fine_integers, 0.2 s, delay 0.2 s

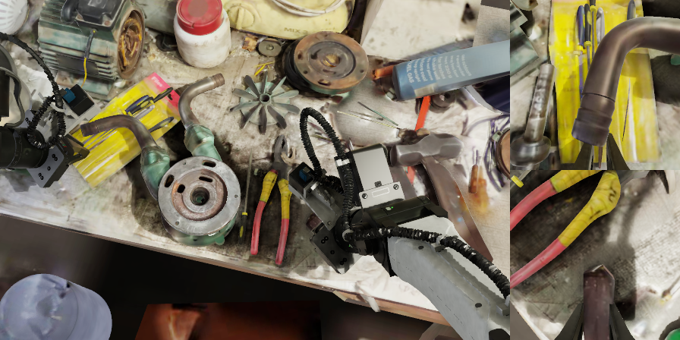R 306 -103 19, 16 27 -95, 84 -54 -1, 23. L 348 308 25, 44 -35 -83, -61 -79 1, 12. Camera 72 -44 806, 37 9 -93, 23 -97 0
30645,-10292,1921,-25884,-14097,-4181,2327,34842,30819,2481,26806,-9036,8090,1244

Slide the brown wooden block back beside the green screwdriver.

30858,-10724,2514,-26731,-12723,-4327,1860,34291,30996,4727,26351,-8988,8783,970
